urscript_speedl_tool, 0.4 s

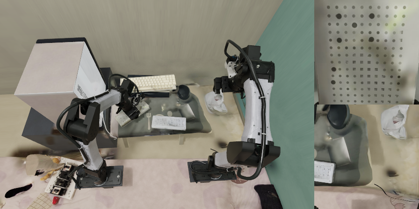R 287 583 477, -3 89 46, 100 1 5, 92. L -162 849 526, 14 97 19, 66 5 -75, 82. Camera 902, -2 83 56, 100 2 0

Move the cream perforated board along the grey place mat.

speedl(in_tool([0.000, 0.000, 0.000, 0.00, 0.00, 0.00]), a=5) # right
rq_move(0) # right
speedl(in_tool([-0.040, -0.023, -0.010, 0.16, -0.04, -0.67]), a=5) # left
rq_move(43) # left
